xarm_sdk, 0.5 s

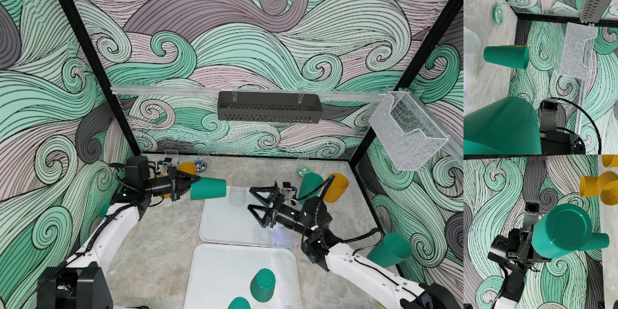R 321 -12 269, 46 89 -1, -1 -1 -100, 92. L 382 169 279, 41 -89 -18, 12 -14 98, 7. Camera -46 39 852, 69 3 -72, 5 -100 1
right.set_servo_cartesian([321.5, -12.3, 269.0, -90.7, 0.5, -27.3])
right.set_gripper_position(841)
left.set_servo_cartesian([382.4, 168.6, 279.4, 100.2, 3.0, 25.2])
left.set_gripper_position(65)

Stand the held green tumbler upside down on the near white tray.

right.set_servo_cartesian([321.5, -12.3, 269.0, -90.7, 0.6, -27.4])
right.set_gripper_position(850)
left.set_servo_cartesian([364.6, 135.8, 309.8, 93.9, 0.4, 20.4])
left.set_gripper_position(0)
